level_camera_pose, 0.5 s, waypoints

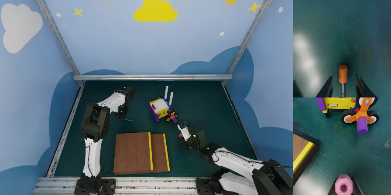R 194 842 375, -35 71 62, 87 -1 50, 20. L -181 859 534, -25 96 9, 22 -3 97, 35. Camera 892, -1 78 63, 100 1 0
R549710344465571562587499550020 L455715383475596509522497597035

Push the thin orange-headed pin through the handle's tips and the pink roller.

R549710344465571562587499550000 L454719383474596506523500597035
